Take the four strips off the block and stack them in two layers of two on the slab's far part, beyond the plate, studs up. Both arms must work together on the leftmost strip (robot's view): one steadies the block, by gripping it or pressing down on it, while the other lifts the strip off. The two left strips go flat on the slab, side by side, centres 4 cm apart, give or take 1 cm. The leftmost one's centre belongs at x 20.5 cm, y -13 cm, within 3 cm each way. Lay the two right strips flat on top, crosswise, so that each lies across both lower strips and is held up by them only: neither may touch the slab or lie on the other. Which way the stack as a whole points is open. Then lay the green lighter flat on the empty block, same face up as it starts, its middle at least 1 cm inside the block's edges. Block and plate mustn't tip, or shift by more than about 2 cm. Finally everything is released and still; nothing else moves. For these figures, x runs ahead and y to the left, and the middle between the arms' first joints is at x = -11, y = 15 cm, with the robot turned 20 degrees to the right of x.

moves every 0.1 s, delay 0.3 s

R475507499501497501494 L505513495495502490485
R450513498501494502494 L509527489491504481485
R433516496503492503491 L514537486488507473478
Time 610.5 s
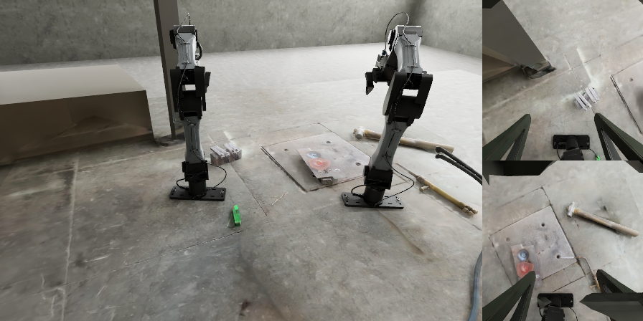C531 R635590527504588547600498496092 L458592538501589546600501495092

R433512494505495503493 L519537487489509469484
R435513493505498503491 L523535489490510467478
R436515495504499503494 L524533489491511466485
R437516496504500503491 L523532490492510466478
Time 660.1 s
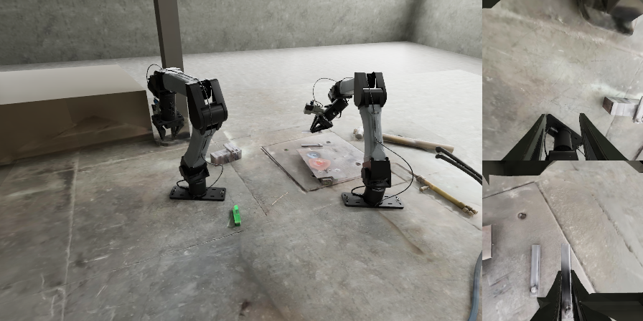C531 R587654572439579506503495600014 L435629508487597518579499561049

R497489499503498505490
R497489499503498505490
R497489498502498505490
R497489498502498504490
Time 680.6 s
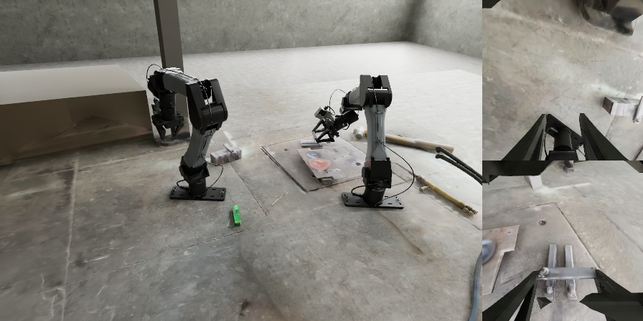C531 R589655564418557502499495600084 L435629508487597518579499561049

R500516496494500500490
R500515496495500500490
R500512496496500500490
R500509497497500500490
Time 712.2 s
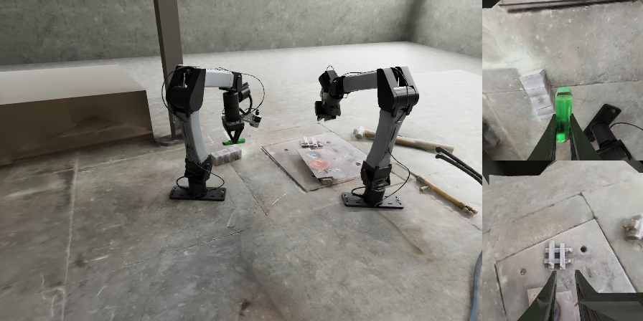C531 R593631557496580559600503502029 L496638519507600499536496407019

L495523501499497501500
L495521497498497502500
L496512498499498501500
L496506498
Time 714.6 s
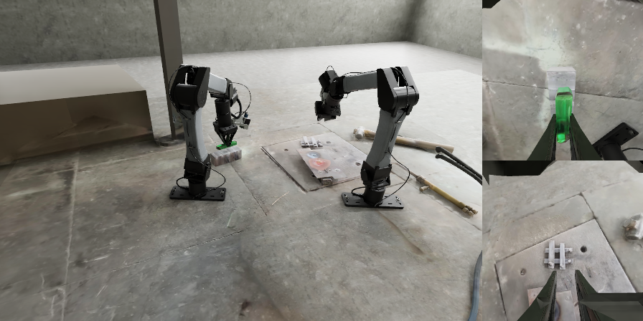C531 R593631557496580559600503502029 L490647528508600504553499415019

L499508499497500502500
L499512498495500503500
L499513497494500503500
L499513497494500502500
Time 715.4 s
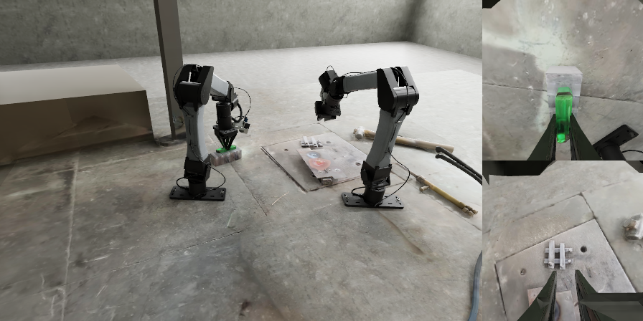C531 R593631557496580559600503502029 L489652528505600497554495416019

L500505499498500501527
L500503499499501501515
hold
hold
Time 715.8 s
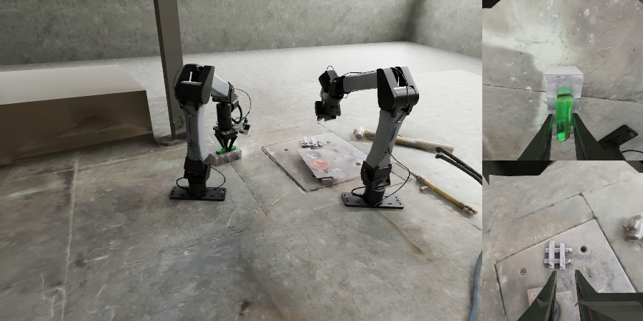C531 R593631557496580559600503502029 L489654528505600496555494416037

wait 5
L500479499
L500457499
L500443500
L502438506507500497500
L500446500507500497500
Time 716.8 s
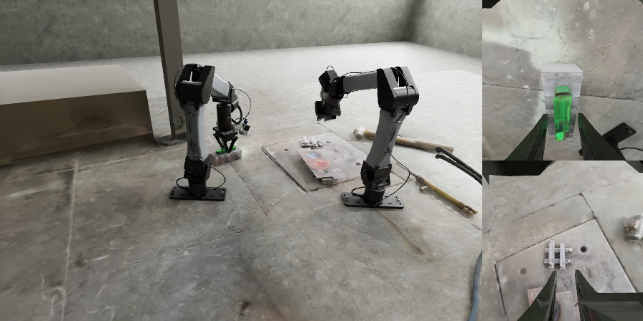C531 R593631557496580559600503502029 L488652526502600491555491417045

L500455497507500497500
L500466496506500497500
L500471497506500497500
L501478500505500497500
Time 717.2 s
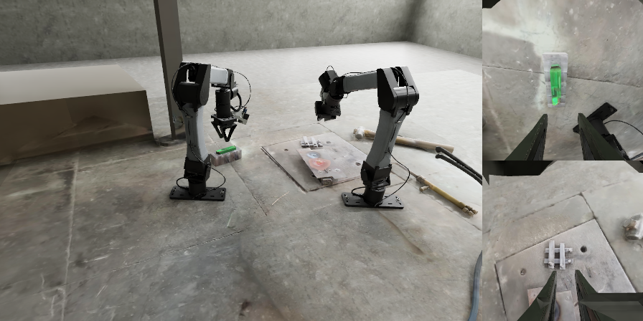C531 R593631557496580559600503502029 L487638524502600490555491417045

L502482503505500497500
L503485504505500497500
L502485504505500498500
L502485503505500498500
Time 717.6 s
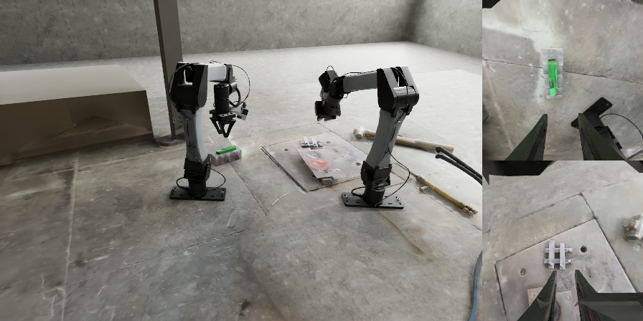C531 R593631557496580559600503502029 L487633522502600492555492417045

L502485504505500497500
L503486504505500497500
L503485503505500497500
L502485503504500497500
L502486503504500497500
L503486503505500497500
L503486503505500497500
L502486503504500498500
L502486502504500498500
L502486503504500497500
L503486503504500497500
L503486503504500497500
L503486503504500497500
L503486504504500497500
L503486503504500497500
L502489503504500498500
L502490502503500498500
L502491502503500498500
L502491502503500498500
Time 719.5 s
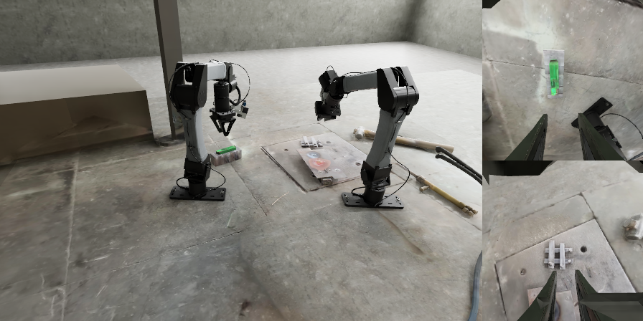C531 R593631557496580559600503502029 L487631522502600493555493417045

L502491501503500498500
L502491501503500498500
L502491501503500498500
L502491501503500498500
L502491501503500498500
L502492501502500498500
L502495501
L501499500
L501500500
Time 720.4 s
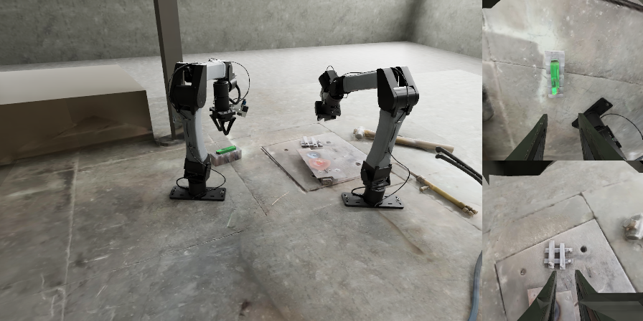C531 R593631557496580559600503502029 L487630523503600495555494416045

hold
hold
hold
hold
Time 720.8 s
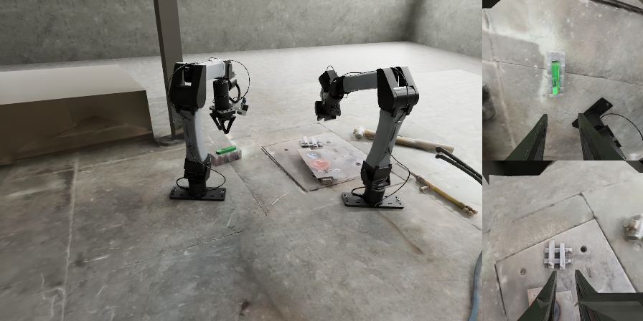C531 R593631557496580559600503502029 L487629523503600496555495416045

done
